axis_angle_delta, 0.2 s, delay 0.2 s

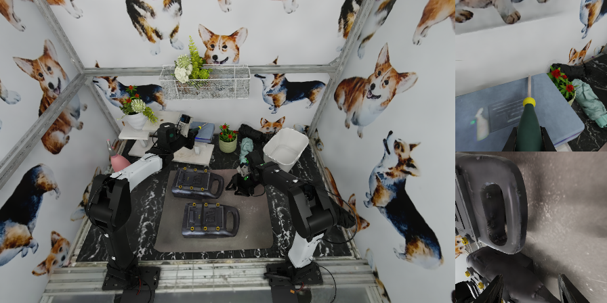R 319 -82 81, 5 66 -75, -7 -75 -66, 52. L 549 87 231, 82 -49 -29, -52 -85 -4, 19. Camera -127 -58 880, 65 -1 -76, -2 -100 -1

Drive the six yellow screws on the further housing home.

right position: 0.0 0.0 0.0; gripper: 5.2
left position: 1.8 0.4 2.6; rotation: -0.64 -0.72 0.26 6.4; gripper: 0.0
